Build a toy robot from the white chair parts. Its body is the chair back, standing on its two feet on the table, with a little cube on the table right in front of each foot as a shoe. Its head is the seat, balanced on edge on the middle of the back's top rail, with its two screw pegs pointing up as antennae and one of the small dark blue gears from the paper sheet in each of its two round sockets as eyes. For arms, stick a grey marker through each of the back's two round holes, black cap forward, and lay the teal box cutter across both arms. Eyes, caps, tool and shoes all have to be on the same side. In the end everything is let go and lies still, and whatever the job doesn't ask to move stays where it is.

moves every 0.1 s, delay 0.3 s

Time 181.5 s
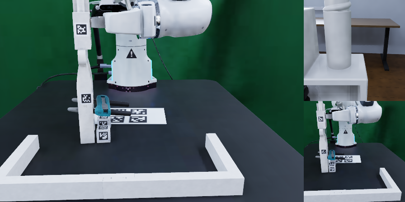C518 R461506417402503482482499598075e495404491

hold
R502500501
R504500502
R512499503
R518498504
R526495505500500498500
R531491506500499497500
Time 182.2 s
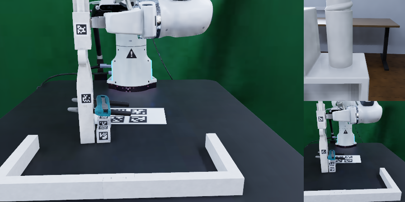C518 R462507417402504482482499598076e495404491

R534485506502499492500
R534480507503499486500
R531473508505500479500
R528467510506500472500
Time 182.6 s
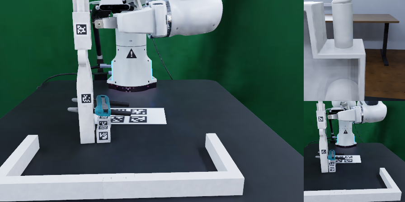C518 R470507418402507482482500598076e495404492

R522466511506499471500
R518468513506499471500
R512476513505498477505
R509484512504498482505
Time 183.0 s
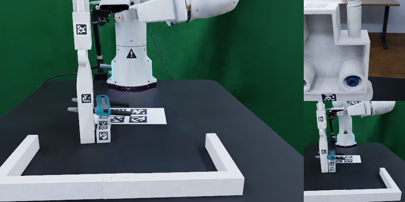C518 R480501418405526484483500599076e487402497

R505491510503497489500
R503497510502497493500
R501500509502497496500
R501500509502497497500
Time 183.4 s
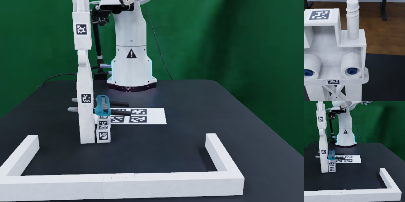C518 R483495419411543485484501599079e473401503

R501499508502497497500
R501499508502498497500
R500498507501498497500
R500497505501498497500
